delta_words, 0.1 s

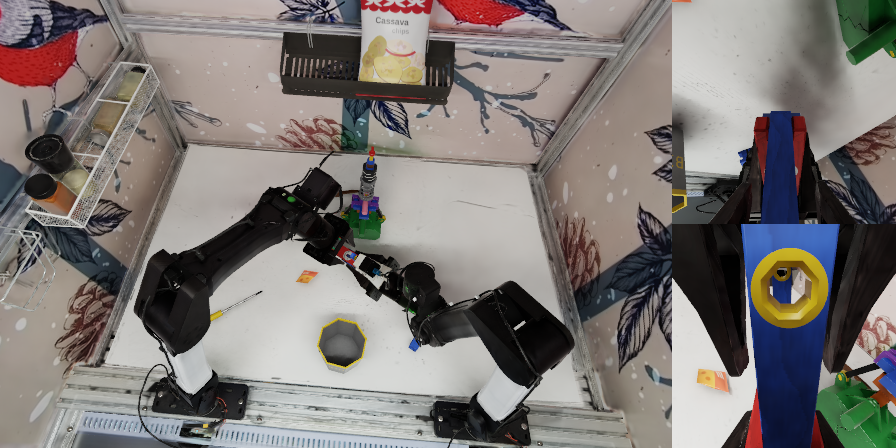R 58 817 402, -75 19 63, 55 -34 76, 32. L 31 769 401, 54 84 1, 53 -35 77, 40. Camera 935, 1 85 53, 100 -1 0

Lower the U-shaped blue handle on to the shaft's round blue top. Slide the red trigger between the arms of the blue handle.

R close 32 L left 12 up 22 near 3 tipaway 0 open 1
